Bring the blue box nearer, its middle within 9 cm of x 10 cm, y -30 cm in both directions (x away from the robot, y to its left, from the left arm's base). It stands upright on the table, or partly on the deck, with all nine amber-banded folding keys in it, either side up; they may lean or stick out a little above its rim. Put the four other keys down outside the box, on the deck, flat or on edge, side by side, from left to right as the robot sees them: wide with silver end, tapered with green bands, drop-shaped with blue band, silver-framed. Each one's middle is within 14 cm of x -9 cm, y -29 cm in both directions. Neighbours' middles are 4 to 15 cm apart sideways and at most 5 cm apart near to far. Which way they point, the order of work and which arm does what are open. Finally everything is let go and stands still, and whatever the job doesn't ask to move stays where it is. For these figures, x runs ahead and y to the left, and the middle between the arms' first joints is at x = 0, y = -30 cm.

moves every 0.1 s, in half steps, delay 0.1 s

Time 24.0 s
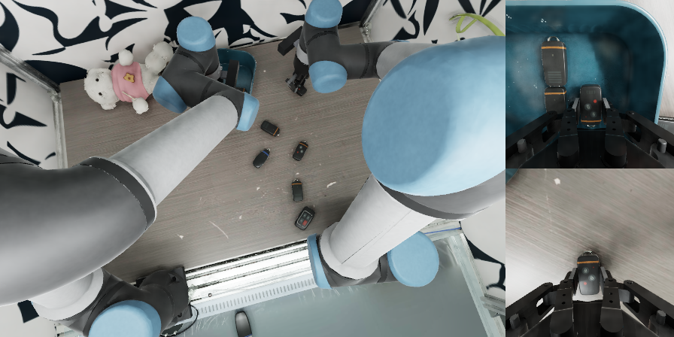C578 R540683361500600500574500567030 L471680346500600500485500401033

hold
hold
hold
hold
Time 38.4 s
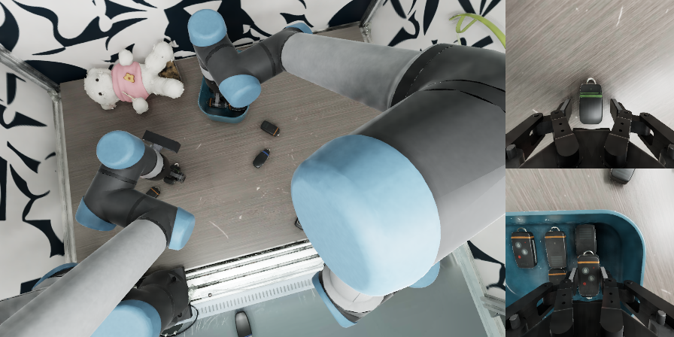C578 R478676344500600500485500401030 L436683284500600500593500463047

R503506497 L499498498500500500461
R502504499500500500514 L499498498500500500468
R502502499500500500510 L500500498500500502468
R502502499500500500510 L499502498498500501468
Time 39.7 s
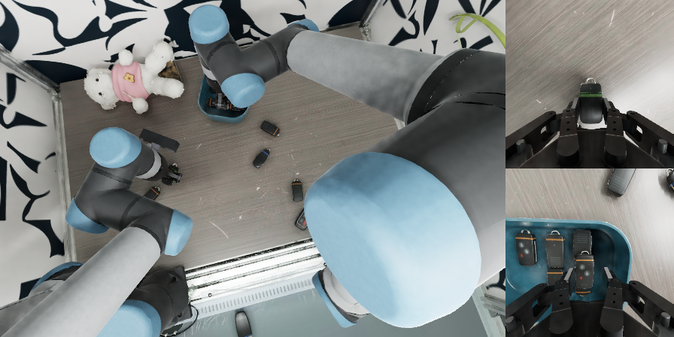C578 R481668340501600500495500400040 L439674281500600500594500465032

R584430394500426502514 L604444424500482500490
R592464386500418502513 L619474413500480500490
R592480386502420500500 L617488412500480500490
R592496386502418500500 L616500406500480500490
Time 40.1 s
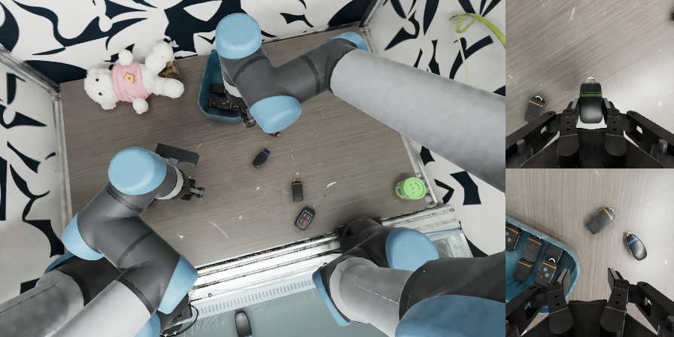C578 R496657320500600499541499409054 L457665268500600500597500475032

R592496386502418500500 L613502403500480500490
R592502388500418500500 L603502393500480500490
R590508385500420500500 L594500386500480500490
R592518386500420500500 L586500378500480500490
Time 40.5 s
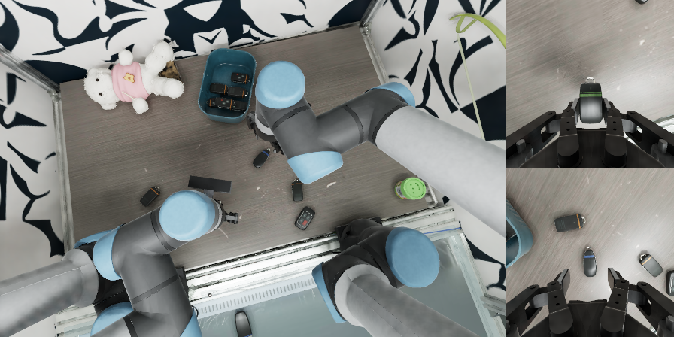C578 R513658299500600500581500441054 L478665250500600500599500488032

R593526384502418500500 L582502375500480500490
R587534393502424500500 L569502370500480502490
R581536400500428500500 L560502366500480500490
R557528431500450500500 L551506362500480500490
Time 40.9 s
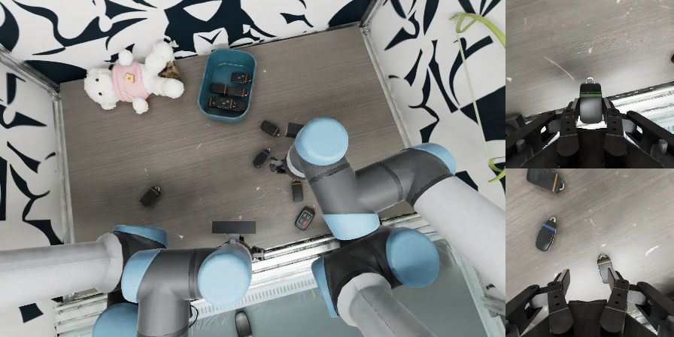C578 R529663279500600500599500487054 L492665227500600500600500501032

R537518455500468500500 L549510359500480500490
R514508483500488500500 L547518359500480502490
R506502493 L549522359500480502490
L547528369500482500490
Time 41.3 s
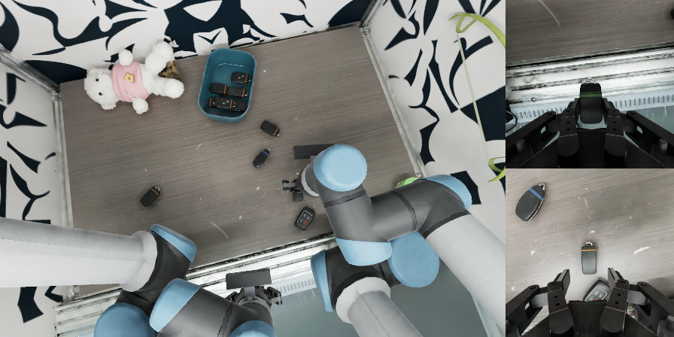C578 R536666271500600500600500507054 L502667201500600500599500513032

L545526377500482500490
L531522413500488500490
L519514443500492500490
L507506477
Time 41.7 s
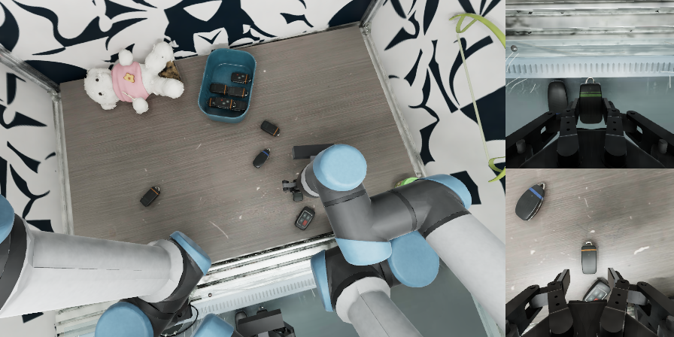C578 R536666271500600500600500507054 L509671182500600500597500523032

L505502489
hold
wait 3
R500520500
R500538500
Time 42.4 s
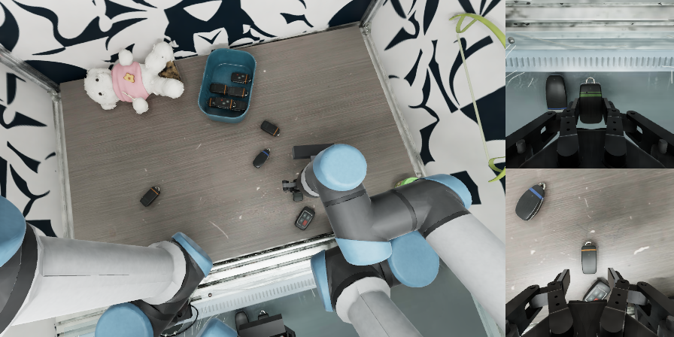C578 R536666271500600500600500507054 L509672180500600500597500524032

R500564500 L500504500
R502574500 L500510500
R502574499 L500526500
R503562497 L500540502
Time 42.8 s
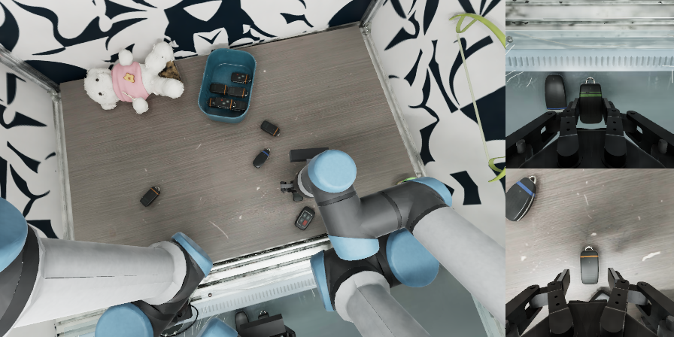C578 R536677272500600500600500507054 L510673179500600500597500524032

R501540496 L498544501
R501526494 L497538503
R501510496500498500460 L497526503
R503504497500498500460 L497518503
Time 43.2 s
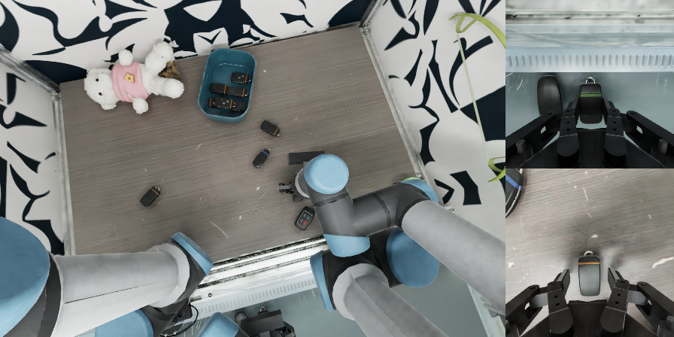C578 R536683272500600500600500507053 L510679179500600500597500524032

R503498497500500500460 L497508503
R501498496498500500464 L497504503
R501498496498500500470 L497502503500500500514
R500500498500500500470 L497502503500500500511
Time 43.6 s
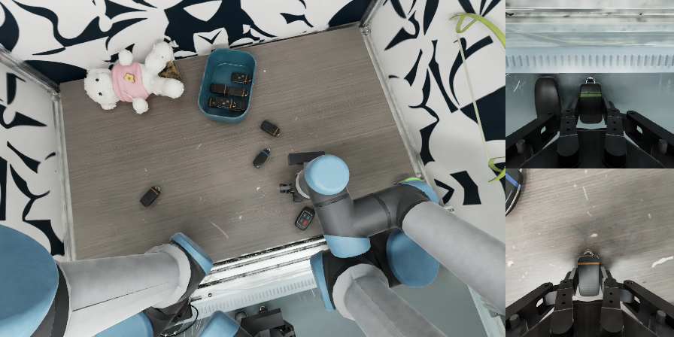C578 R536683271500600500600500507030 L510681179500600500597500524032

R500500498500500500470 L497502503500500500511
L497500503500500502506
hold
hold
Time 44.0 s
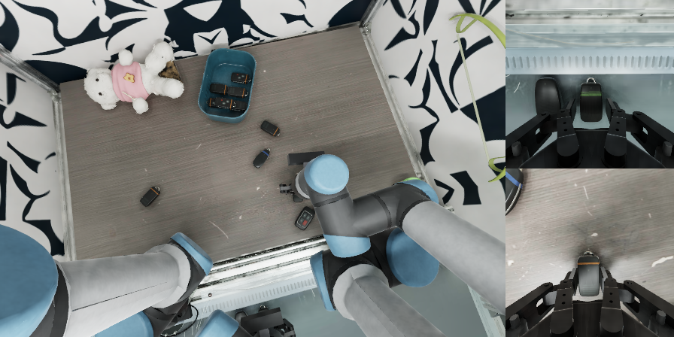C578 R536683271500600500600500508030 L509681180500600500597500524043

hold
hold
R500480502 L495480511500502500500
R499460504 L492460525500504500500
R483418529502488500490 L479426565500512498500
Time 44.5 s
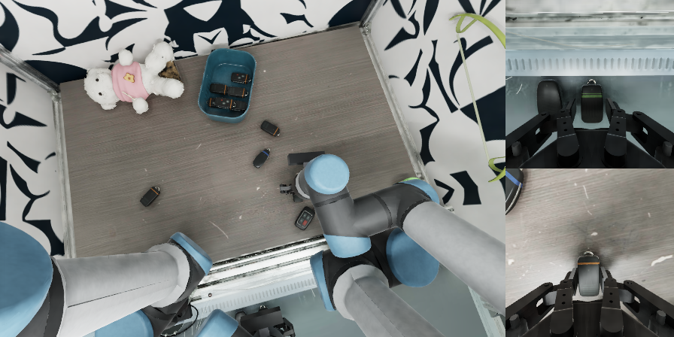C578 R536681271500600499600500508030 L509679181500600500597500523043

R467392552502476500490 L469408598500520498500
R442390589502460500490 L458416630500526498511
R431408609500452500490 L455438639500528500511
R422448624500446500490 L451470647500530500510
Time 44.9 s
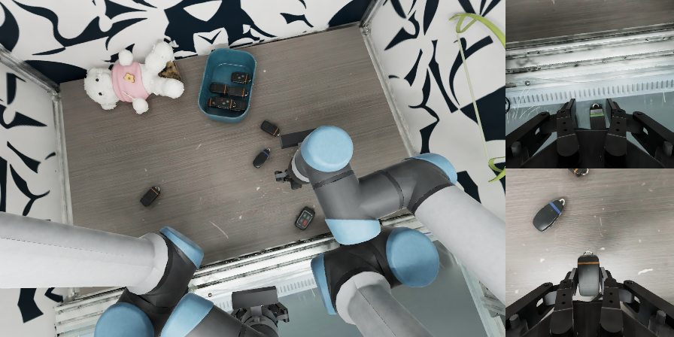C578 R529664282500600500597500524030 L503665199500600500599500511049

R422472624500444500490 L452486645498530500500
R420494621500444500490 L448498644498530500500
R420496623500444500490 L444500643500530500500
R420500623500446500490 L433498638500530500500
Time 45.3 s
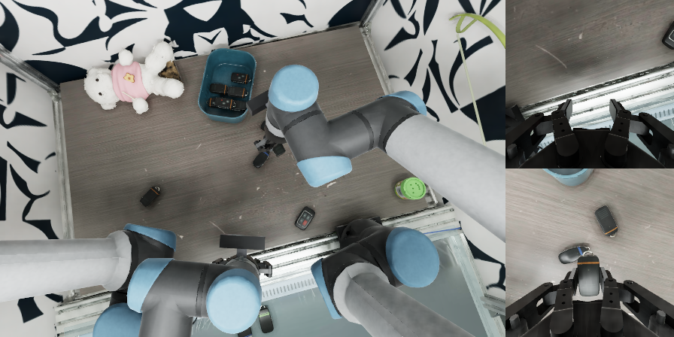C578 R515659304500600500583500556030 L493663226500600500600500492054

R420500625500444500490 L424498634500530500500
R420502623500444500490 L413498626500528500500
R420506623500444500490 L408500622500530500500
R422510624500444500490 L396500611500530500500
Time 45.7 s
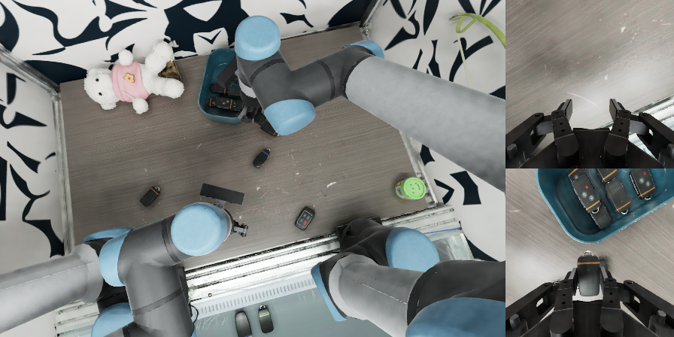C578 R501659327500600500559500581030 L479663250500600500596500473054

R422514624500444500490 L386500603500530500500
R426518614500448500490 L372500581500528500500
R430520607500452500490 L363502567500528500500
R450516575500466500490 L355506540500530500500
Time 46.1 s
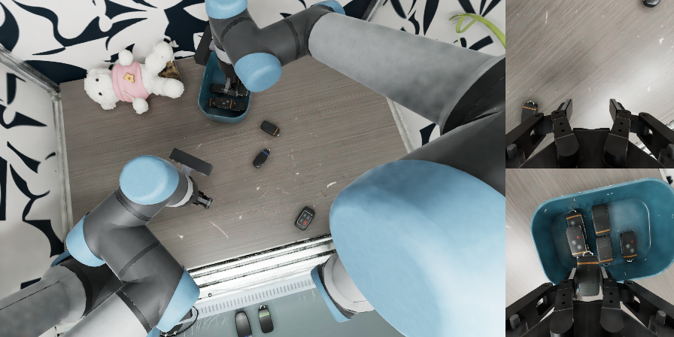C578 R487662349500600500528500596030 L457663267500600500590500456054

R466512550500478500490 L350510527500530500500
R486506517500492500490 L359512498500528500500
R494504507 L369512480500526500500
R498500500 L410510473500518500500
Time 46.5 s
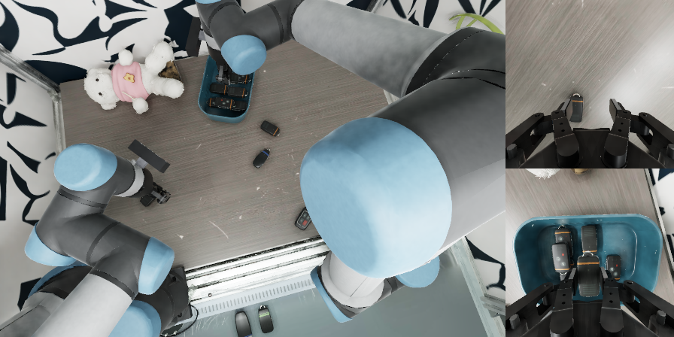C578 R481663357500600500516500599030 L431665270500600500580500440054

L443508481500512500500
L478504491
L491502496
hold
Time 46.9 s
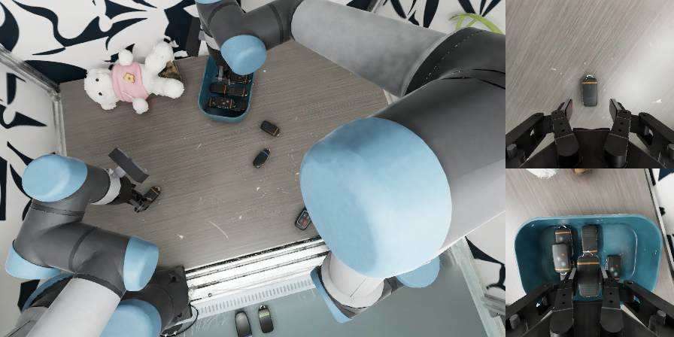C578 R481663357500600500515500599030 L421666267500600500576500435054

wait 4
R500502500
R500520502
R498536501
R500552500
R500554498
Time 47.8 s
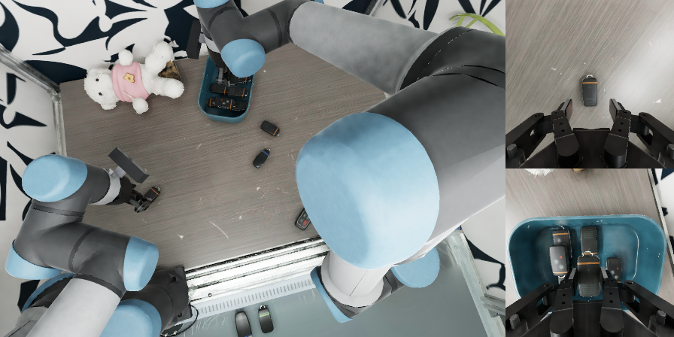C578 R481667357500600500515500599030 L421666267500600500576500435054

R502548499
R502540499
R503526497
R503518497
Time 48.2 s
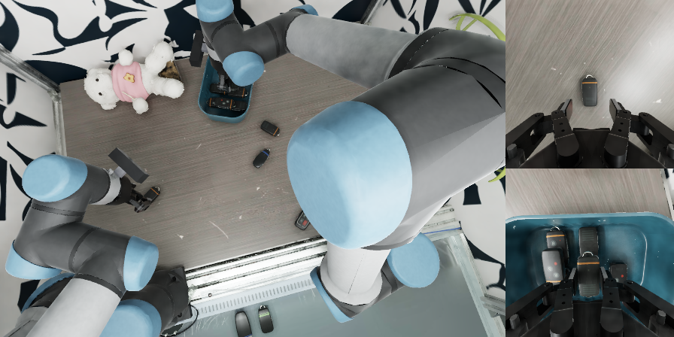C578 R481675357500600500515500599030 L421666267500600500576500435054

R502508499
R502506499
R502504499498500500514
R500502498498500500510
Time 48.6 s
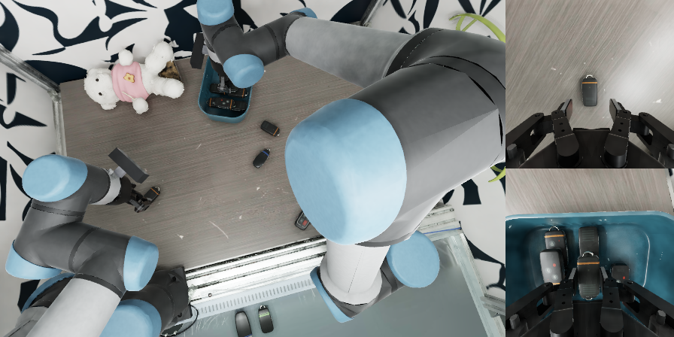C578 R481676357500600500515500599030 L421666267500600500576500435054

R505482487500494500510
R509458478500490500500
R526424442500470500514
R536404414500456500514
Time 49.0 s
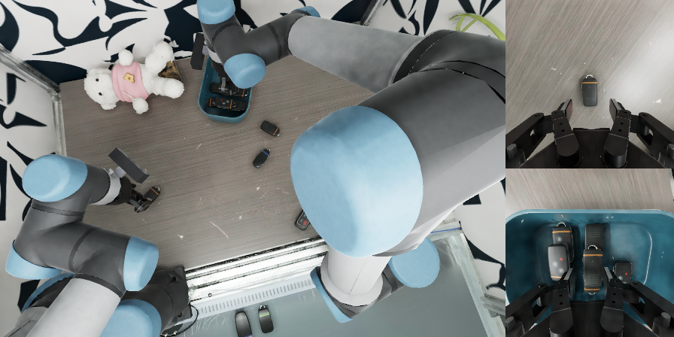C578 R482672354500600500510500599041 L421666267500600500576500435054

R550410384502440500513
R551430376502438500500
R555470369500434500500
R555492369500434500500
